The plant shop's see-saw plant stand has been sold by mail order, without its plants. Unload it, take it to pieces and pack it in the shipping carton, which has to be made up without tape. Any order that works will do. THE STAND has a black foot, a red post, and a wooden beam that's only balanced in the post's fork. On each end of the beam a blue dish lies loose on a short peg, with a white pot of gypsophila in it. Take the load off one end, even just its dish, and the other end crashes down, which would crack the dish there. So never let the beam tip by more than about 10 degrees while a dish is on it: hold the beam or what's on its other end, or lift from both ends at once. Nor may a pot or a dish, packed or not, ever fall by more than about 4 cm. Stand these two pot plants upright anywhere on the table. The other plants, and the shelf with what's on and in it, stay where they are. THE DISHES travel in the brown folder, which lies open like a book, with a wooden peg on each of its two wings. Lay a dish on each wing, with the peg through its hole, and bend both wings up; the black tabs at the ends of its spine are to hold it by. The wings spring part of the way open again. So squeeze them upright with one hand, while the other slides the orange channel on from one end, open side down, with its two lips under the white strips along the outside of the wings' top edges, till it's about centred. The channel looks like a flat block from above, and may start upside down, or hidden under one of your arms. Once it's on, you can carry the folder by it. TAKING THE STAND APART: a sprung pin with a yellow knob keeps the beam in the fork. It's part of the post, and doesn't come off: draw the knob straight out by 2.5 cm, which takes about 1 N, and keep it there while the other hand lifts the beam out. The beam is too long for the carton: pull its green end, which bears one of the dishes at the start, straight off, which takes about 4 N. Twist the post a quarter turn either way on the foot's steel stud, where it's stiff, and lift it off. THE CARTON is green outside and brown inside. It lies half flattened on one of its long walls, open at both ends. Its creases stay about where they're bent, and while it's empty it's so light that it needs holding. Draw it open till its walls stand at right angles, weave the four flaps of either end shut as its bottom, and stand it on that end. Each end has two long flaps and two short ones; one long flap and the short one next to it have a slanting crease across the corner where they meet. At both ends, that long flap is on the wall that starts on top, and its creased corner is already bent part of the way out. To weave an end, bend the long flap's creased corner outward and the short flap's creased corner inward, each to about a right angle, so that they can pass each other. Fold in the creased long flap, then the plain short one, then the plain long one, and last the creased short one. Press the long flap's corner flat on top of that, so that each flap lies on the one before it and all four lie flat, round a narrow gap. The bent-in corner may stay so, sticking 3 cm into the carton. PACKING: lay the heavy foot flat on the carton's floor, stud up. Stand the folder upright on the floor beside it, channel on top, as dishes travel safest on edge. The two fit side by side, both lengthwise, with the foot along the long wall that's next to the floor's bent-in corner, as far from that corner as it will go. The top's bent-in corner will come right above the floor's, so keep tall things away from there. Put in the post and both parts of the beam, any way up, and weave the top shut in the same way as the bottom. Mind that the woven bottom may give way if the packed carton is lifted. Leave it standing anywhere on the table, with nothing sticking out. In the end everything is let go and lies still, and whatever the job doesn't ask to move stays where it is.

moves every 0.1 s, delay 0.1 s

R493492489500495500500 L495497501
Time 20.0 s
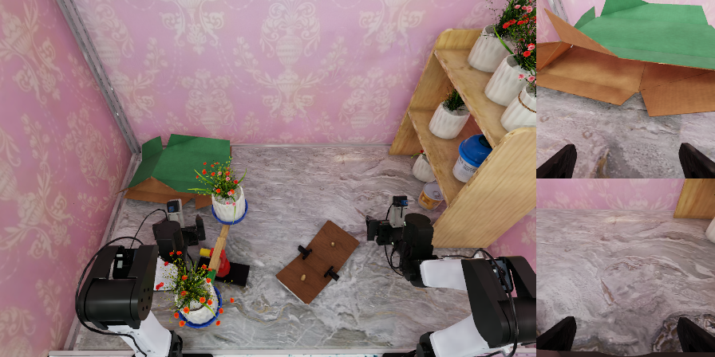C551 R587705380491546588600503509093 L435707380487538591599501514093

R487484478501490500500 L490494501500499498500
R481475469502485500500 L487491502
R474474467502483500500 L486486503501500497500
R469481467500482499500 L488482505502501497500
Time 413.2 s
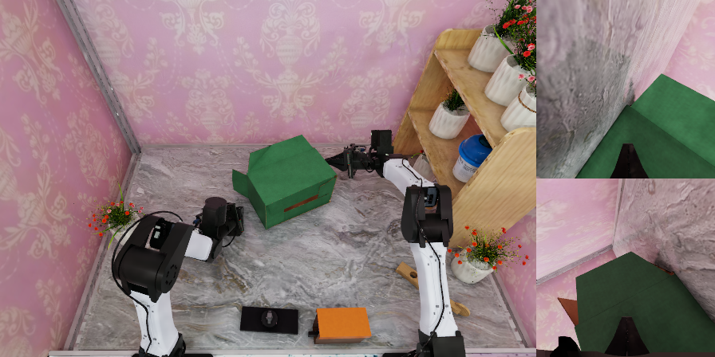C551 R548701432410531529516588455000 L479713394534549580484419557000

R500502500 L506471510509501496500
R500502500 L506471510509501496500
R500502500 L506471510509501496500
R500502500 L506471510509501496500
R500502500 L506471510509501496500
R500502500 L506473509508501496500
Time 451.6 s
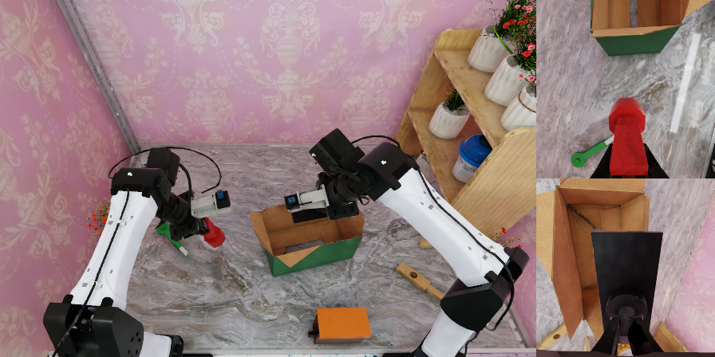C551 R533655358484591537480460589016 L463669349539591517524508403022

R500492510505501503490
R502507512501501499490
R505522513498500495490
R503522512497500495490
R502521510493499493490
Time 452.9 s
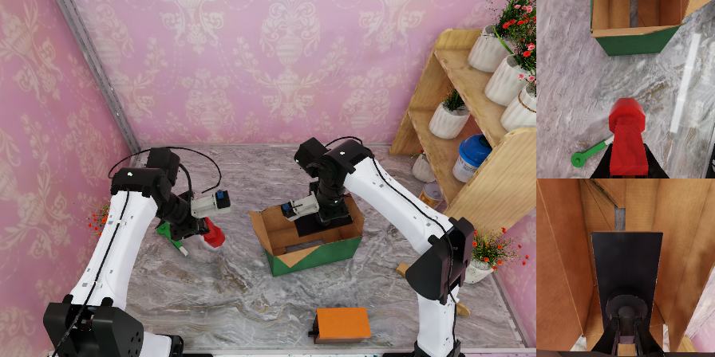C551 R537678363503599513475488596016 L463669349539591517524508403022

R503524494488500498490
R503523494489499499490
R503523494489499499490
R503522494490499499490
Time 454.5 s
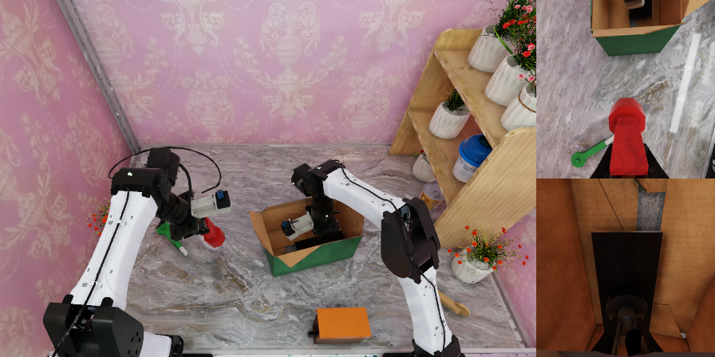C551 R540710363509599485476516596016 L463669349539591517524508403022

R504503491495500500490
R505505491494500499490
R505507490494500499490
R506510490493500499490
R506512490493500499490
R506512490493500499490
R506512490493500499490
R506512490493500499490
R506512490493500499490
R506512490493500499490
R506512490493500499490
R506512490493500499490
R506512490493500499490
R505508489494500499490
R503503488495501500490
R502499487495501501490
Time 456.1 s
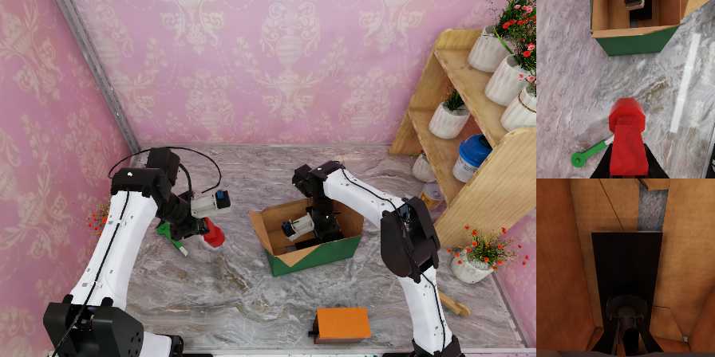C551 R540711363508599485476517596016 L463669349539591517524508403022

R501495487496502502490
R500493486496502502490
R500491485496502502490
R500492484495502502490
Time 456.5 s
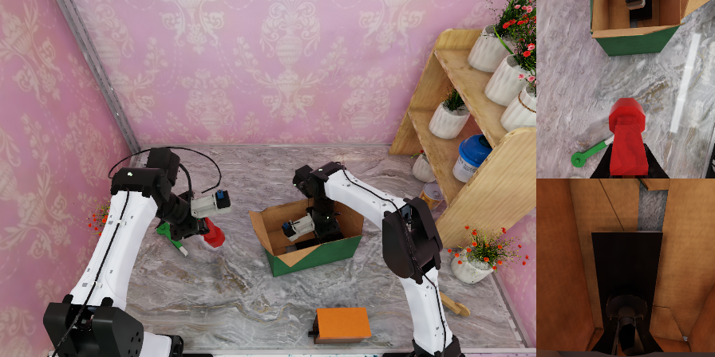C551 R540711363507599486475515596016 L463669349539591517524508403022

R501492483494502502490
R501493483494502502490
R502495482493502501490
R502496482493502501490
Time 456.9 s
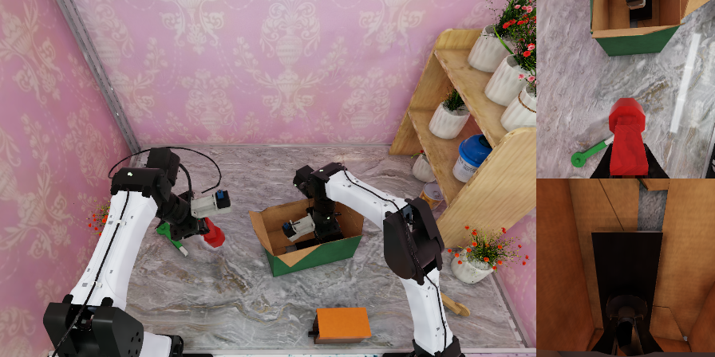C551 R540711363507599487475514596016 L463669349539591517524508403022

R502498482493502501490
R502500482492502501490
R502501482492502501490
R502501482492502501490
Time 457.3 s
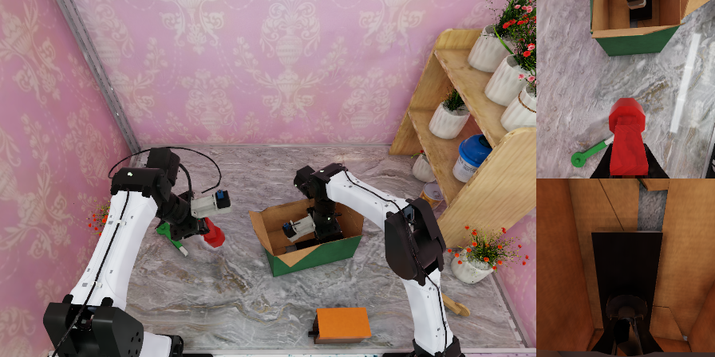C551 R540711363506599488475514596016 L463669349539591517524508403022

R502501482492502501490
R502501482492502500490
R502501482491502500490
R502501482491502500490
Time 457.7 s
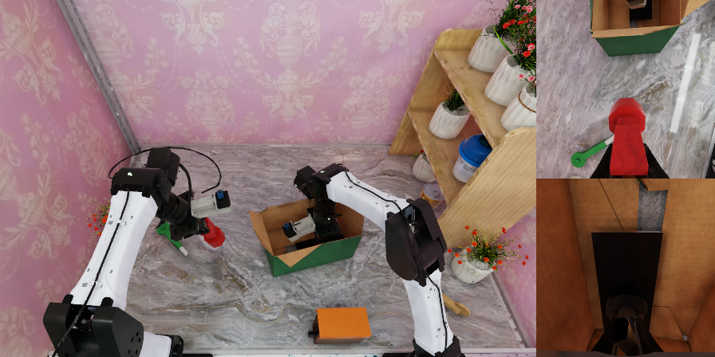C551 R540711363506599488476513596016 L463669349539591517524508403022

R502501482491502500490
R502501482491502500490
R502501482491502500490
R501496483492501501490
R501492483492500501490
R500487483493500502490
R499483483493500502490
R499480483493499502490
R499477484494499502490
R500478488496499502490
R501479491
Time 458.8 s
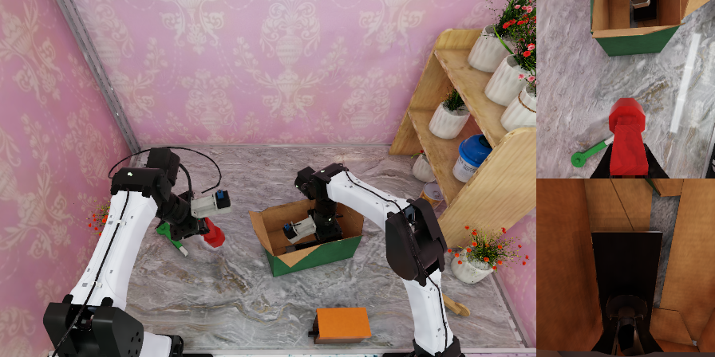C551 R540710360505598483476518595016 L463669349539591517524508403022

R502480493
R503480492499499500490
R503482493
R503484493
R503486494
R503489495
R503491496
R503494497
R503494497
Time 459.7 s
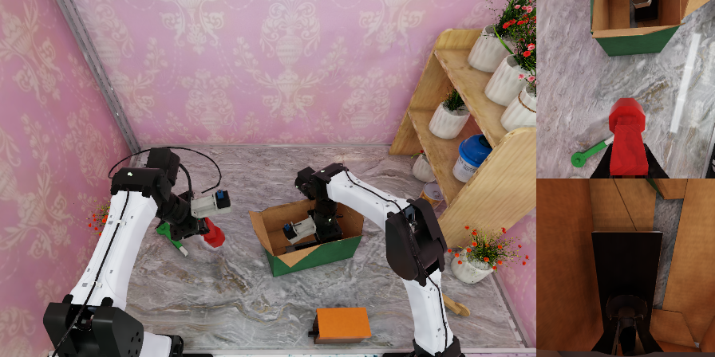C551 R540710359504598482476518595016 L463669349539591517524508403022

R503493496
R502493496
R502493496
R502493496
R502493496
R502493496
R502493496
R502494496
R502494496
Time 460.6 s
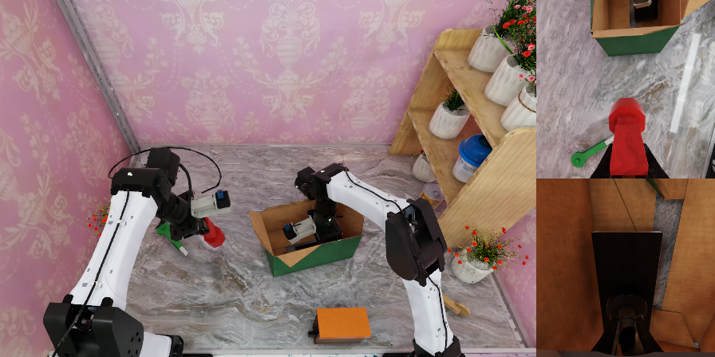C551 R540710359504598482475519595016 L463669349539591517524508403022

R502494497
R502494497
R502494497
R501494497
R502494497
R502494497
R502494497
R502494497
R502494497
R501494497
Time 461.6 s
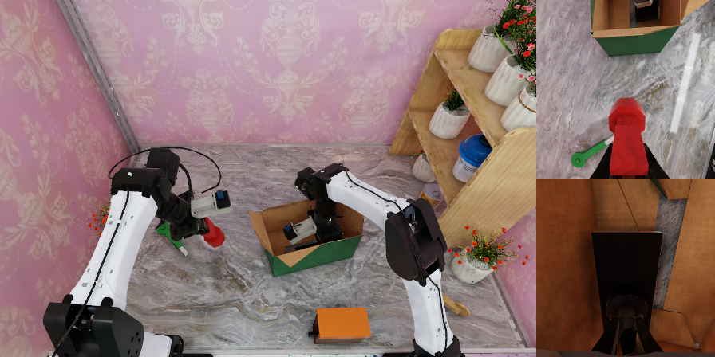C551 R540710359505598481475519595016 L463669349539591517524508403022

R501495498
R500495499
R500495500
R500495500
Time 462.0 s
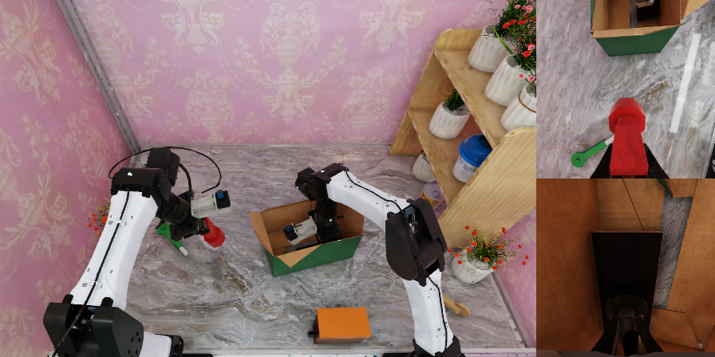C551 R540710358505598480475520595016 L463669349539591517524508403022

R500495501
R500497501
R500499501
R500501501
R500503501502500500490
R500505502
R500507502
R500507503502500500514
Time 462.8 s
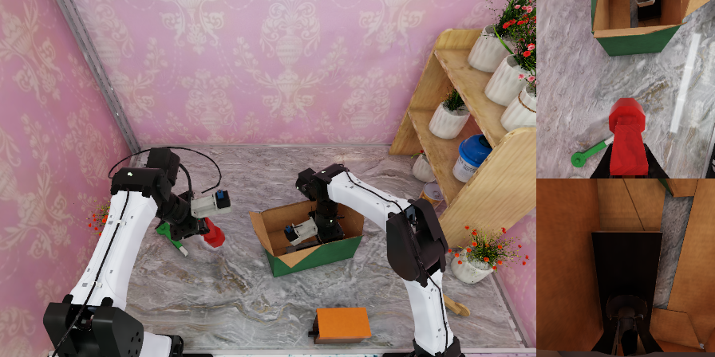C551 R541710358505598480475520595016 L463669349539591517524508403022

R500507503
R500506503501500499515
R499506504
R499506505
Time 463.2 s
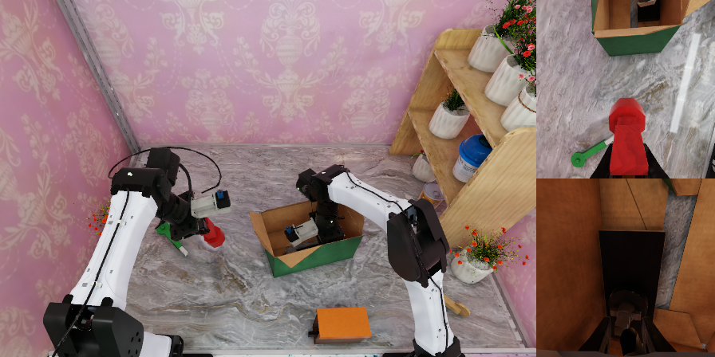C551 R541710357505598480475520595031 L463669349539591517524508403022

R499506505
R499506505
R499506505
R499502505503500500513
R498499506503500500513
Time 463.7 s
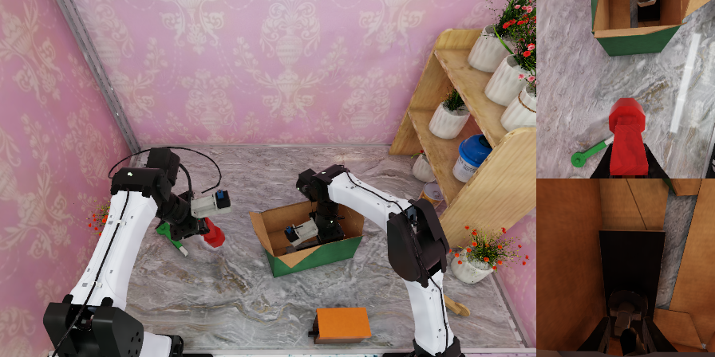C551 R541710357505598480475520595037 L463669349539591517524508403022

R497487507505500500507
R495474509506500501500
R494463511509500502500
R493457510510500502500
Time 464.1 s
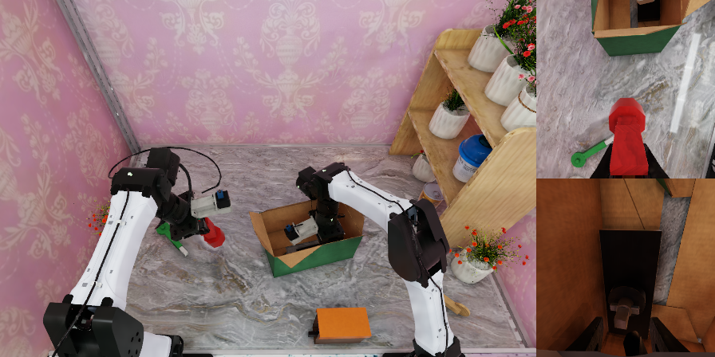C551 R540707359504598482475519595043 L463669349539591517524508403022

R495454505512501502500
R496454503513501502500
R497456502515502502500
R497457504517502503500
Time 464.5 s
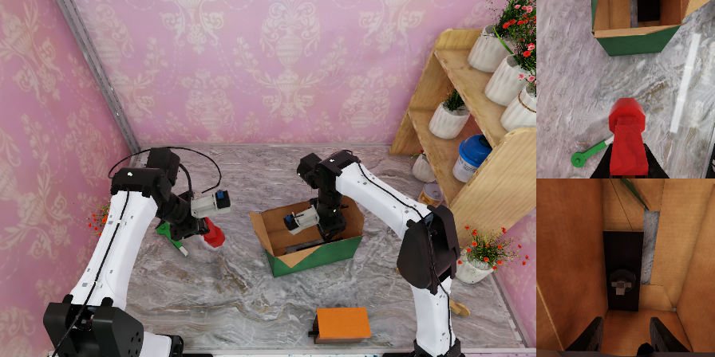C551 R539691359500600494473506596043 L463669349539591517524508403022

R497464507517506504500
R496470509517510505500
R496482512516516507500
R495491513515521508500
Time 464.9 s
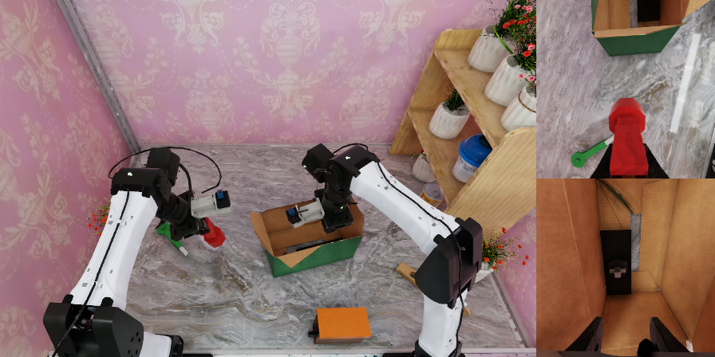C551 R539680359496600508479491597043 L463669349539591517524508403022

R494495514515524510500
R492493517516525512500
R491489517516525514465
R491485518516525515465
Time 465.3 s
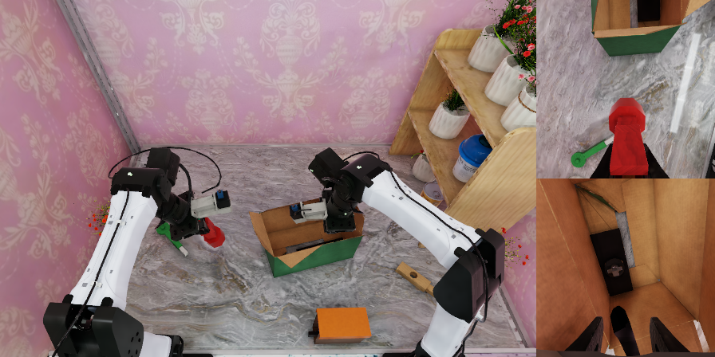C551 R540679358493598516498483599035 L463669349539591517524508403022

R491484518516525516474
R491485517515525516492
R490485518515525517500
R490485518515525518500
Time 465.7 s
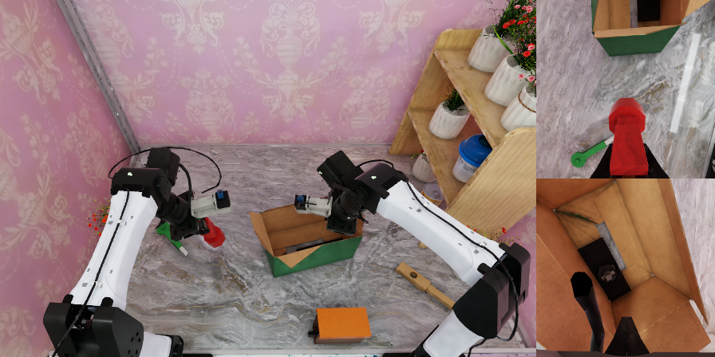C551 R541676358487595528522475594000 L463669349539591517524508403022

R490485519514525520500
R490485520514524520500
R489486522514524521500
R488487523514524522500
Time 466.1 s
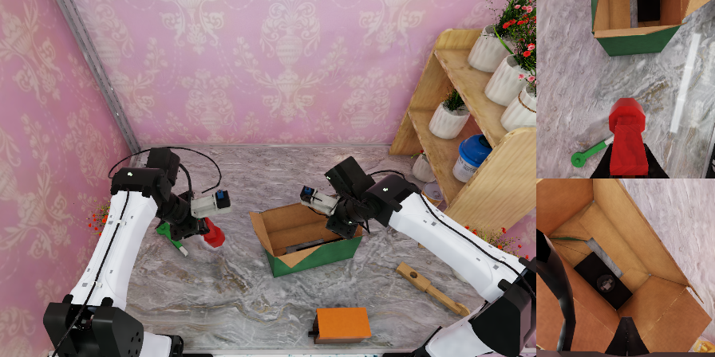C551 R541674358481590539545473585000 L463669349539591517524508403022

R487489525514523523500
R486490527514523524500
R484492530514523525500
R484493532514523526500
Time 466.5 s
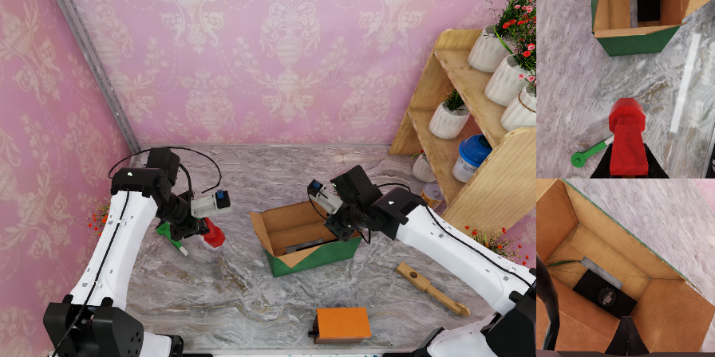C551 R540675360476584548565477572000 L463669349539591517524508403022

R483496534515522526500
R483497535515520525500
R484492533514517522500
R484488531513514520500
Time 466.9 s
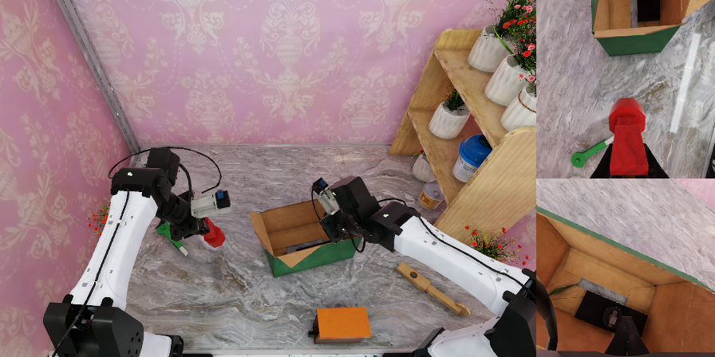C551 R539681364472578556580486558000 L463669349539591517524508403022

R486488530513512517500
R488493527511510515500
R490496525510509512500
R490497524509508511500
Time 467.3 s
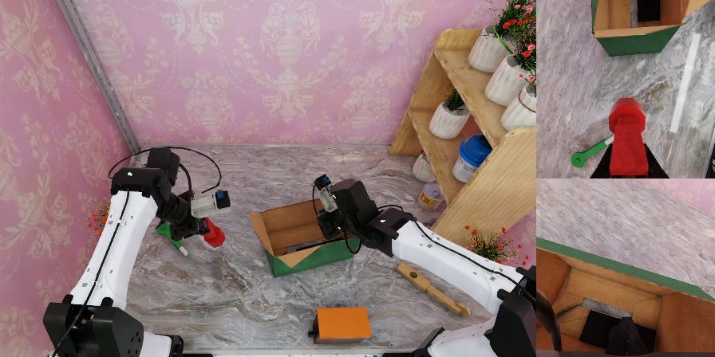C551 R536681367468571563586494550000 L463669349539591517524508403022

R490498523508508511500
R491501523508508510500
R492500521507507509500
R493497519507506507500
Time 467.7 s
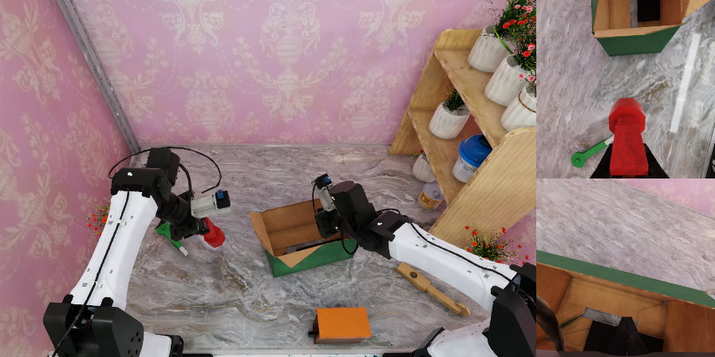C551 R535682369467568565588498548000 L463669349539591517524508403022

R494494517507505506500
R495494516507505505500
R496495515506504505500
R496496515506504504500
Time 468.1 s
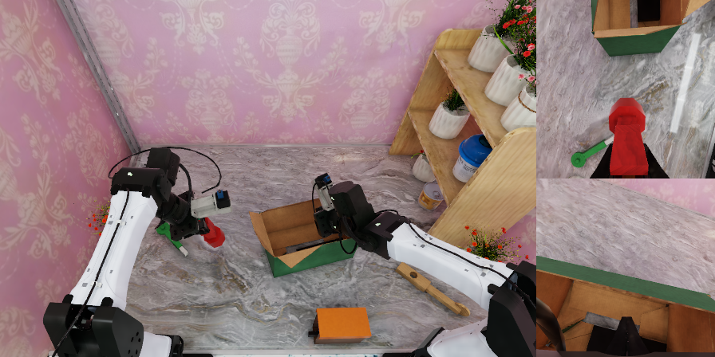C551 R534682370466567566589499546000 L463669349539591517524508403022

R496496514506504504500
R496496514506504504500
R496496514506504504500
R496496514506504504500
R496496514506504504500
R496496513505503503500
R496495512505503503500
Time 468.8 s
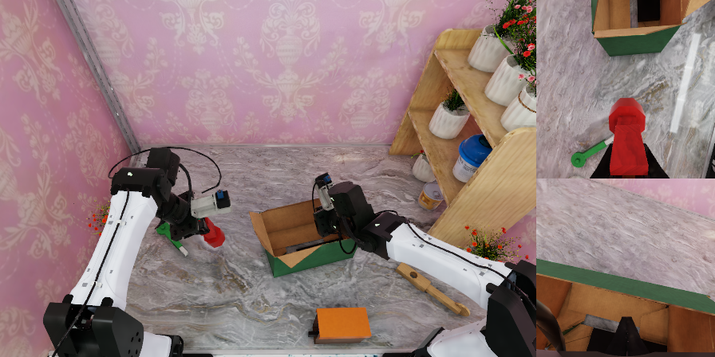C551 R534682371467566567589499545000 L463669349539591517524508403022

R496495512505503503500
R496495512505503503500
R496495512505502503500
R495495511505502504500
R495494511505502504500
R495494511505502504500
R496495511505502503500
R496495511505502503500
R496495511505502503500
R495495511505502503500
R495495511505502503500
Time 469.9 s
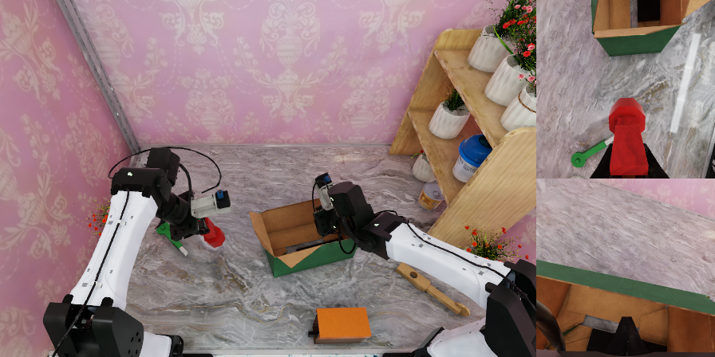C551 R534682371467566567589499545000 L463669349539591517524508403022

R496495510505502503500
R497494509504502503500
R497494508504502503500
R497495508504502503500
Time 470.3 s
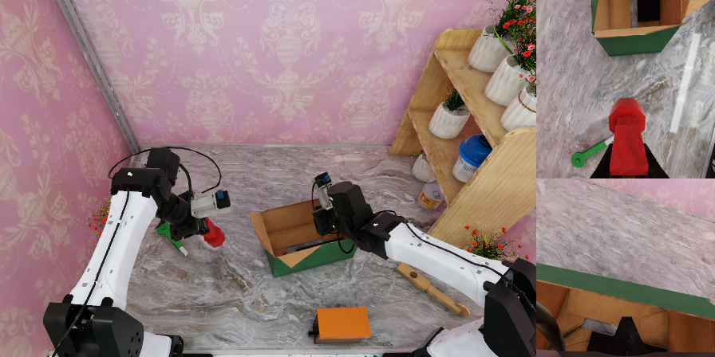C551 R534682372467565568590499544000 L463669349539591517524508403022

R497495508504502503500
R497495508504502503500
R497495508504502503500
R497495508504501503500
R497496506503501502500
R498497506503501502500
R498497505
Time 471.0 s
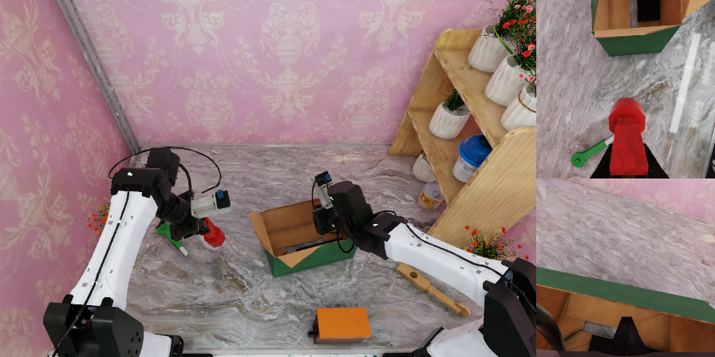C551 R534682372467564569590500544000 L463669349539591517524508403022

R498497505
R498497505
R498497505
R498497505
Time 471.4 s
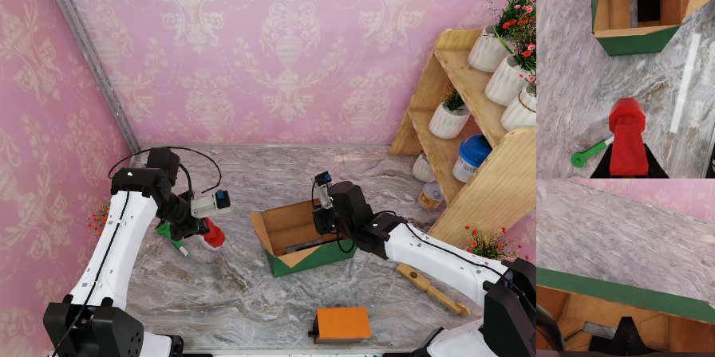C551 R533682373466564569590500544000 L463669349539591517524508403022

R499498504
R499499503
hold
hold
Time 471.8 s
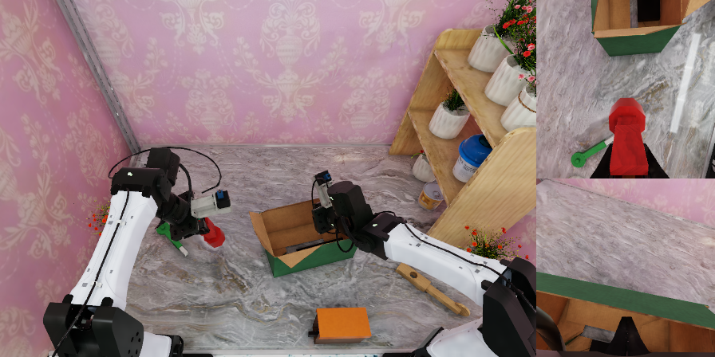C551 R533681374466562571590500543000 L463669349539591517524508403022

hold
hold
R501498507500502500500
R501496513500503500500
R500491518500503500500
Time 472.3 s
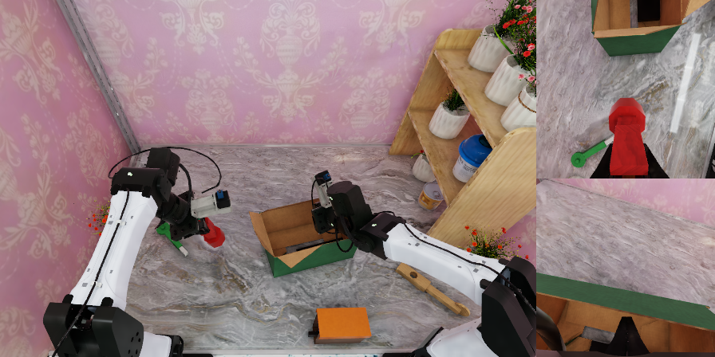C551 R533683374467563570591500542000 L463669349539591517524508403022

R498483521502502501500
R497480520502501502500
R496483520
R496485519
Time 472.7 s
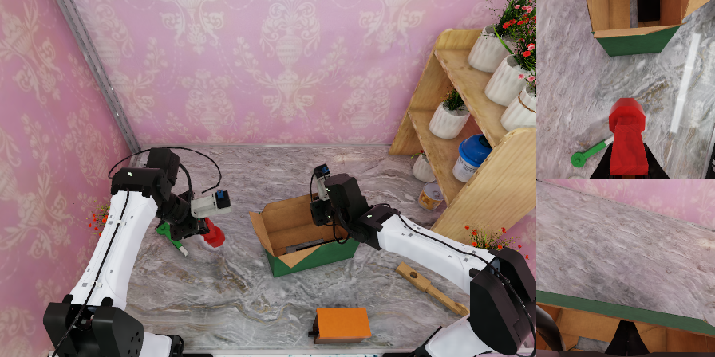C551 R533681380469563571592500540000 L463669349539591517524508403022

R495488518502500501500
R496489512
R496489508
R497489505
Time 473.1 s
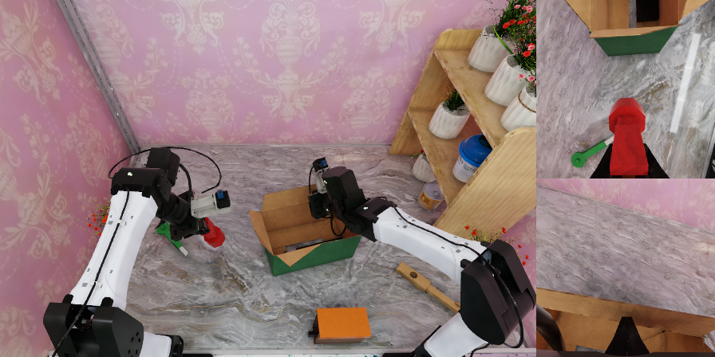C551 R532681384470563571592500539000 L463669349539591517524508403022

R497489505
R500484493
R503480482
R506475471500497499500
R510471461499496498500
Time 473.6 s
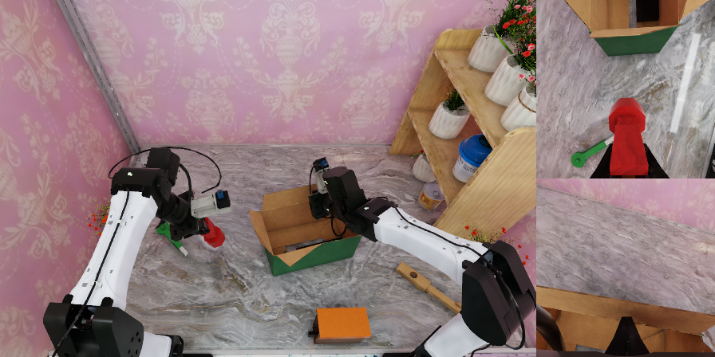C551 R534679381470563572592500539000 L463669349539591517524508403022

R508469461496490494514
R507473462493485489505
R506480460490480485506
R504479456489477484500
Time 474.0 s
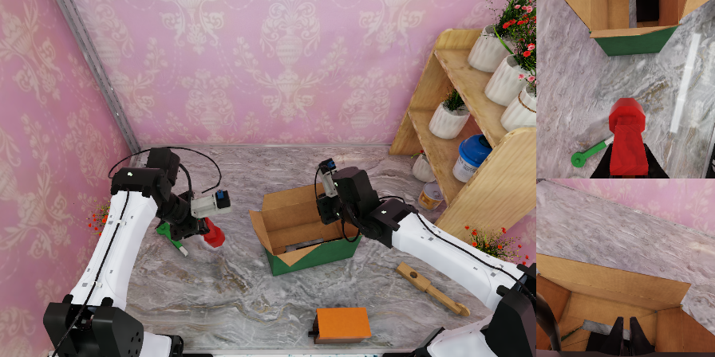C551 R536671373469566568590496544005 L463669349539591517524508403022

R505482447489476484518
R505484441489475484514
R504489451491480488507
R505492451491481488514
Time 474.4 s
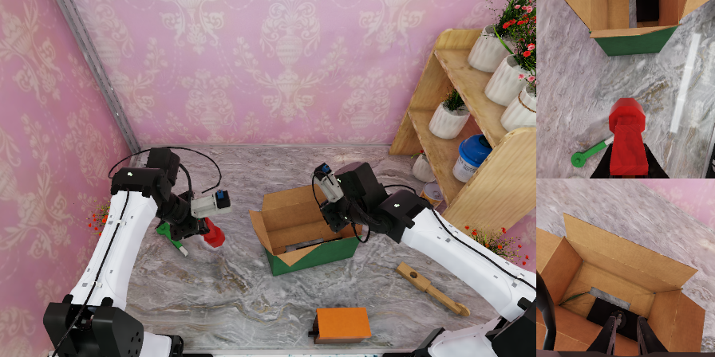C551 R536667362468577555578489561021 L463669349539591517524508403022

R507494449491481488514
R506493453492482490507
R507492450492482491513
R508492448492482490513
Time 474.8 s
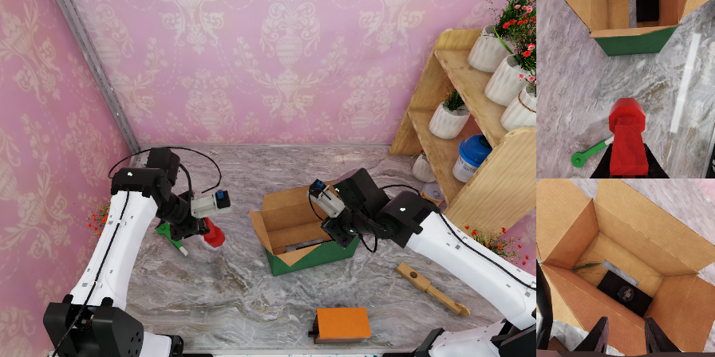C551 R538668350470585543565486574040 L463669349539591517524508403022

R507493451493483491507
R508496449492482491514
R510498448492483490514
R510499452492484491507
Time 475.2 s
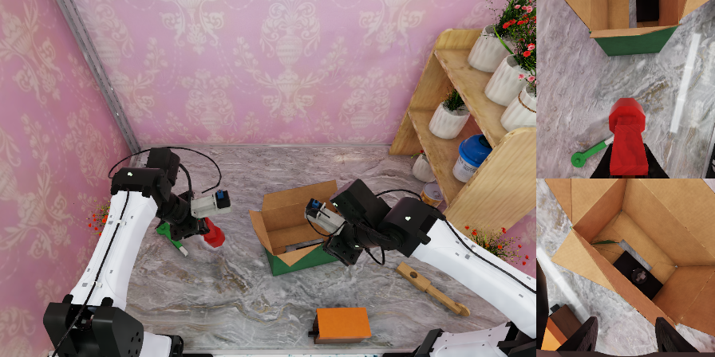C551 R538669337473591532552485584060 L463669349539591517524508403022

R511502450492483490513
R513505450491483489513
R513506454492484489507
R515511453491484488514 L502495501
